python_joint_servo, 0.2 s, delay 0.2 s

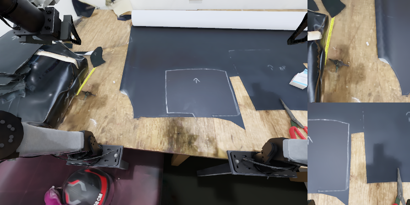R joints -12 77 98 -84 -5 -11, 277 -354 309, 46 0 -89, 1 -100 0, 92. L joints 12 77 99 -85 6 11, 271 352 321, 48 0 -88, 0 -100 0, 92. Camera -71 48 532, 52 7 -85, 5 -100 -5
right.servo_j([-0.210, 1.350, 1.707, -1.460, -0.096, -0.197])
right.gripper.move(0.092)
left.servo_j([0.216, 1.335, 1.736, -1.481, 0.103, 0.191])
left.gripper.move(0.092)

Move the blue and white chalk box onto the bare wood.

right.servo_j([-0.281, 1.416, 1.670, -1.391, -0.095, -0.197])
right.gripper.move(0.084)
